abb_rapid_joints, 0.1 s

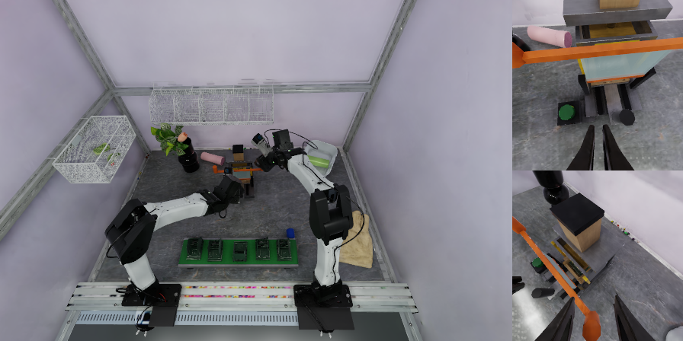R joints 17 113 97 -29 -23 -23, 491 -84 196, 50 57 -65, 76 -65 1, 41. L joints -44 104 68 -13 -27 -29, 391 44 108, 73 -5 -68, -8 -100 0, 10. Camera -128 -87 884, 63 2 -77, 1 -100 -2
T_ROB_R: MoveAbsJ [17.0,113.0,96.7,-29.3,-23.0,-22.7], vmax, fine, tool0;
T_ROB_R: g_MoveTo 41.2;
T_ROB_L: MoveAbsJ [-43.9,104.0,68.0,-13.2,-27.4,-28.7], vmax, fine, tool0;
T_ROB_L: g_MoveTo 10.2;

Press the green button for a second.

T_ROB_R: MoveAbsJ [17.5,114.8,94.3,-28.6,-21.1,-23.8], vmax, fine, tool0;
T_ROB_R: g_MoveTo 42.2;
T_ROB_L: MoveAbsJ [-34.6,98.6,53.8,9.0,-17.5,-13.5], vmax, fine, tool0;
T_ROB_L: g_MoveTo 0.0;
